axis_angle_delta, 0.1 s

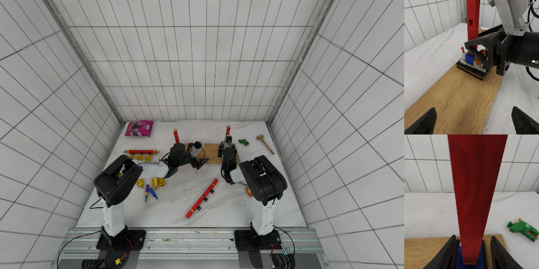R 468 -205 94, 98 -9 -19, -9 -100 3, 41. L 392 -64 91, 47 -81 -35, -86 -50 1, 92. Camera -47 -62 794, 64 1 -77, 0 -100 -1

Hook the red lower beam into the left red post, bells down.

right position: 0.0 0.2 0.4; rotation: 0.42 -0.69 0.59 1.0; gripper: 4.2
left position: 0.0 0.0 0.0; rotation: -0.61 -0.45 -0.65 0.1
